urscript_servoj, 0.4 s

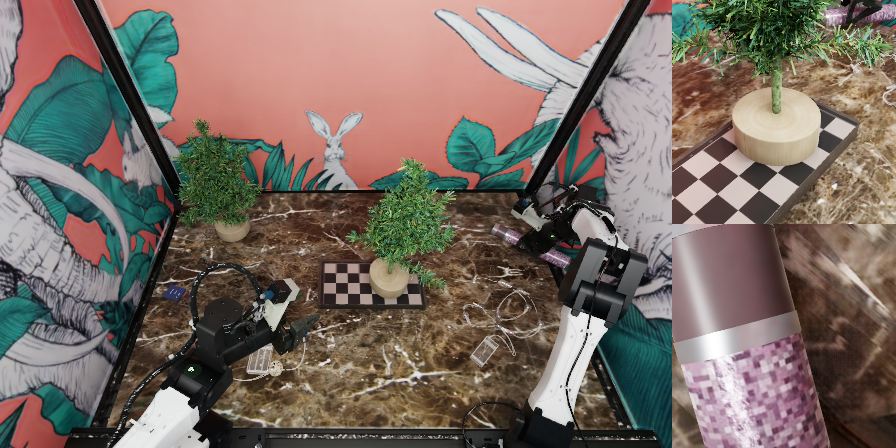R joints -25 139 119 -47 -18 -63, 519 -490 35, 42 15 -89, 61 -77 16, 72. L joints -29 37 20 2 25 6, 221 120 212, 60 -76 -25, -78 -62 1, 61. Camera -116 55 880, 64 0 -77, 0 -100 0
servoj([-0.4395, 2.4257, 2.0745, -0.8225, -0.3177, -1.0927]) # right
rq_move(57) # right
servoj([-0.5054, 0.6484, 0.3519, 0.0338, 0.4399, 0.1045]) # left
rq_move(87) # left

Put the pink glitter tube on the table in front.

servoj([-0.4412, 2.4353, 2.0458, -0.7839, -0.3222, -1.0833]) # right
rq_move(87) # right
rq_move(89) # left
